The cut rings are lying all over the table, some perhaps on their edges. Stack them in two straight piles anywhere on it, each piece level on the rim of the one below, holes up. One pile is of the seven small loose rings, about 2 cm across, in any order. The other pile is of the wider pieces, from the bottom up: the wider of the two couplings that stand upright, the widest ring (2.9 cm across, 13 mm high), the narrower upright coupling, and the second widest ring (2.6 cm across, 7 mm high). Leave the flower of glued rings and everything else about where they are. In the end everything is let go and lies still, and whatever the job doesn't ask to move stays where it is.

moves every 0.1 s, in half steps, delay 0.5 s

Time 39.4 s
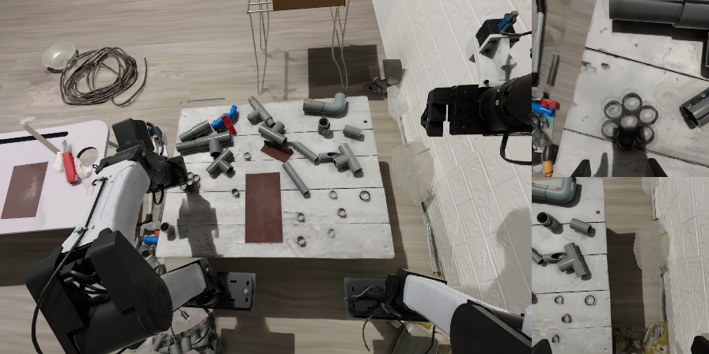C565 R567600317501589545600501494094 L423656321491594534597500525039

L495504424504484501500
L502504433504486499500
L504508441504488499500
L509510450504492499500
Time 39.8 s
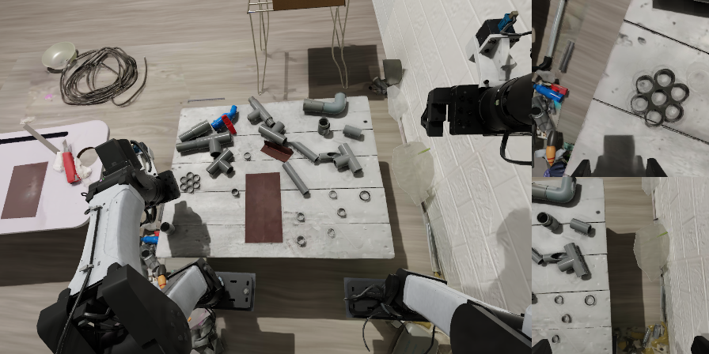C565 R567600317501589545600501494094 L418656310486593535593500537039

L511512459501494498500
L512512463501496498500
L511510474
L512510478502500499500
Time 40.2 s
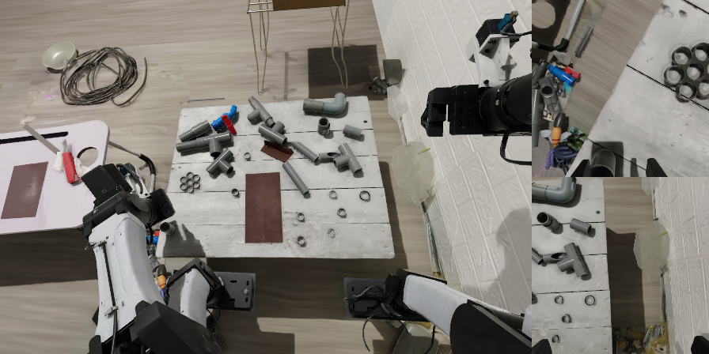C565 R567600317501589545600501494094 L415656298480592535588501548039

L512512482
L511514480
L509514481
L510514485
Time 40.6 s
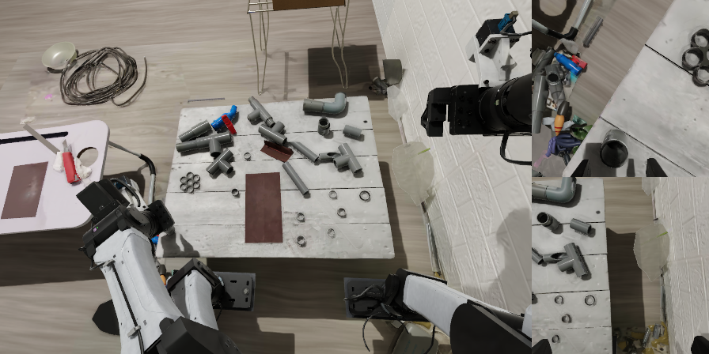C565 R567600317501589545600501494094 L415656292478592534585501553039

L512516490
L511514495
L508510498
L506506500
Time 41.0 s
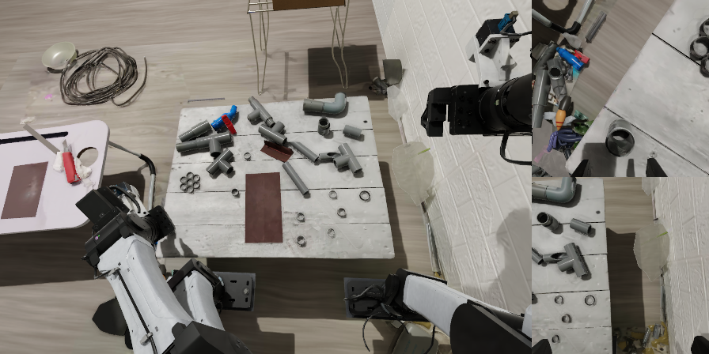C565 R567600317501589545600501494094 L416657289478592533584501554039

L506504500
L506504500
L506504500
L506504500
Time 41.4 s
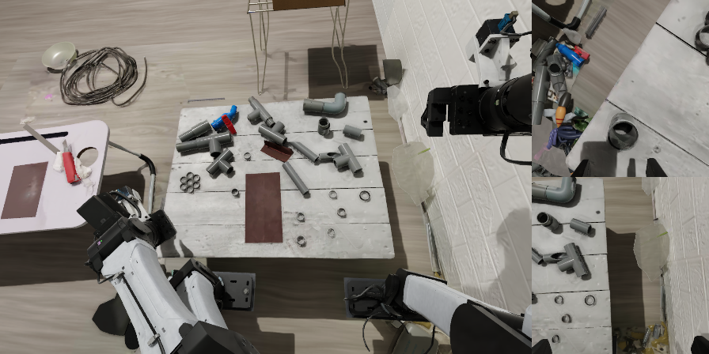C565 R567600317501589545600501494094 L416658287478592533584501554039

L506504500
L506504500
L504504501
L502504501
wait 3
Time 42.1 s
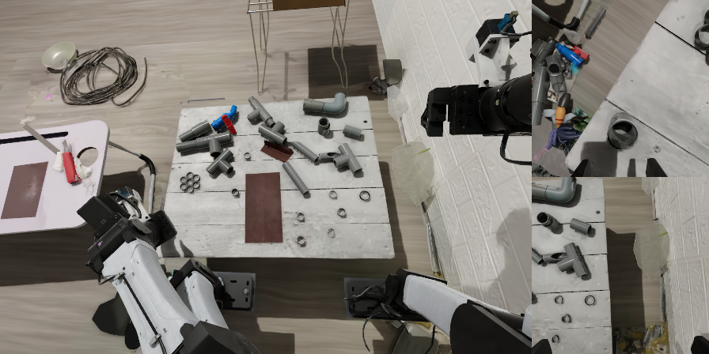C565 R567600317501589545600501494094 L416659287478592534585500553039

L497508505
L496514507
L493520510
L489520513
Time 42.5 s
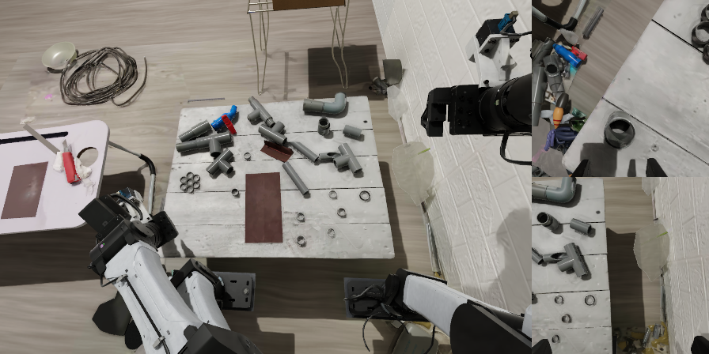C565 R567600317501589545600501494094 L417659287479592534585500553039

L488518516
L488516516
L488510516505498503500
L488508516505498503500
L488510516505498503500
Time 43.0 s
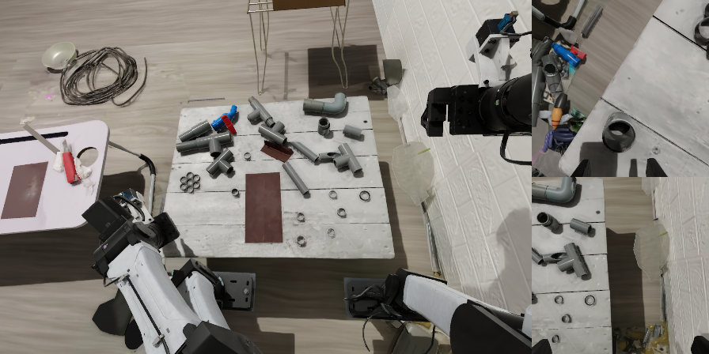C565 R567600317501589545600501494094 L417661287479592534585500553039

L491508513
L493506512
L493504512
L493500512
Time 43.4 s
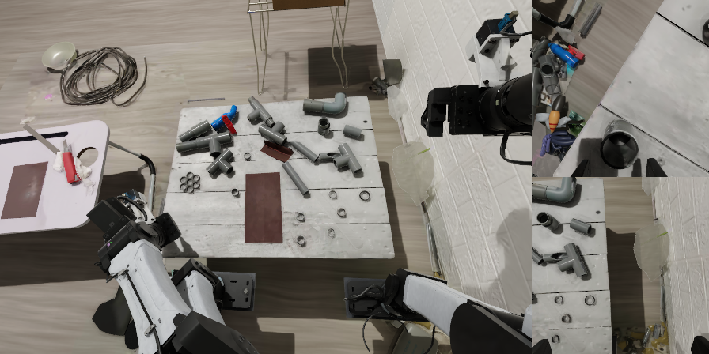C565 R567600317501589545600501494094 L416665288479592534585500552039

L494500510
L496498509
L498498507
L498500507
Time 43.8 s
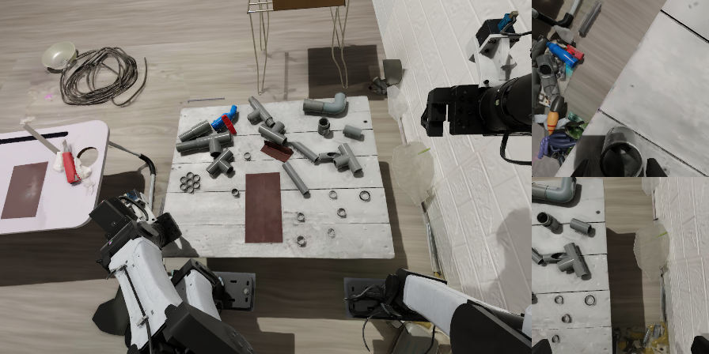C565 R567600317501589545600501494094 L416667288480592534585499552039

L500500506
L500500506
L499500504
L499498504
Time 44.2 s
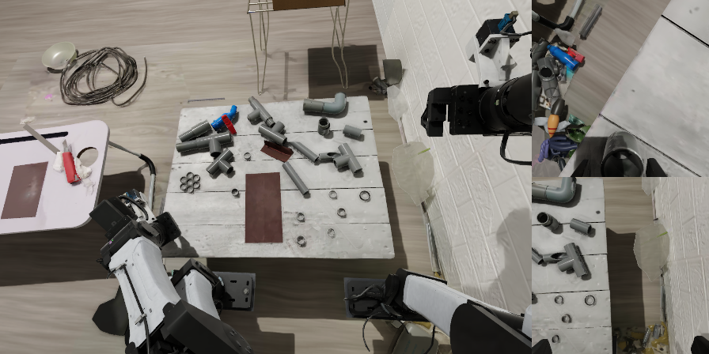C565 R567600317501589545600501494094 L415667289479592534585500552039

L497498505
L497498505
L497498505
L498498507
L500498506502498501495
L497498505502496499495
L499498504500498500494
L497498503501498502494
L497498503501498502494
L497498503501498502494
L497498503501498502494
L497498503501498502494
